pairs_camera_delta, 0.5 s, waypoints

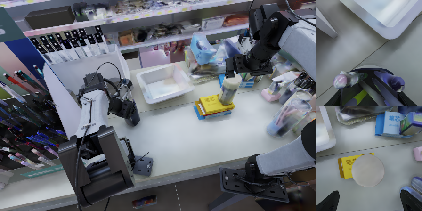R 304 -115 576, 7 26 96, 100 -7 -5, 92. L -134 14 684, 34 13 93, 88 31 -36, 64. Camera 630, -9 -63 -77

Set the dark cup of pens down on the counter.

R: position x=+1 y=+5 z=+35 rotation rx=+0.1 ry=+0.0 rz=+0.1 | L: rotation rx=+0.2 ry=-0.1 rz=+0.0 grip=-15
